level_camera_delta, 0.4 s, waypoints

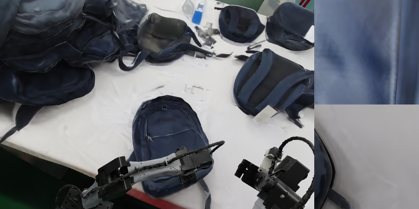R 401 693 146, 24 87 43, 85 2 -52, 93. L 201 907 196, 19 98 7, 35 0 -94, 80. Camera 1014, 8 86 51, 100 -9 0

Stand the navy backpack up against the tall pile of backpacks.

R500500500500500500500 L496510499499499502420
